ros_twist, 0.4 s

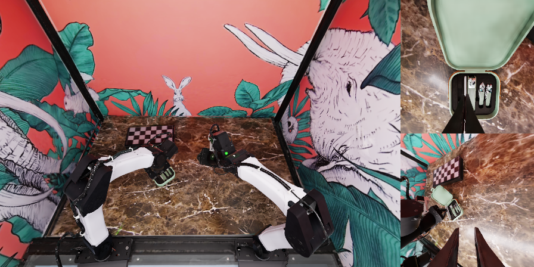R 323 -72 184, 48 48 -74, 7 -86 -51, 25. L 328 146 54, 29 22 -93, 64 -77 2, 2. Camera -105 -49 869, 64 -2 -77, -1 -100 2

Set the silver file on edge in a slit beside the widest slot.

right_twist: {linear: {x: 0.001, y: 0.000, z: -0.001}, angular: {x: 0.00, y: 0.00, z: 0.00}}
right_gripper: {position: 0.026}
left_twist: {linear: {x: -0.004, y: -0.008, z: -0.007}, angular: {x: -0.03, y: 0.06, z: -0.02}}
left_gripper: {position: 0.001}
